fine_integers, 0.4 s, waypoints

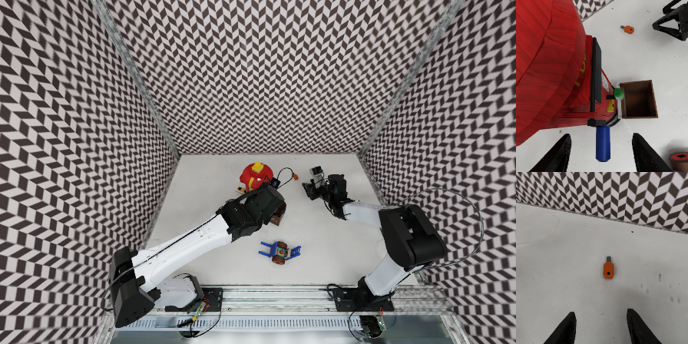R 457 -173 90, 80 38 -47, 43 -90 -1, 48. L 284 54 217, 70 -17 -69, -46 -85 -26, 57. Camera -44 66 797, 63 1 -78, 0 -100 -1
45662,-17328,8990,-24471,-5399,-14656,4793,28432,5445,21671,-27117,8409,-12128,5671

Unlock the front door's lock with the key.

54865,-14429,1297,-25556,-4546,-14421,4765,28432,5445,21671,-27117,8411,-12126,5727
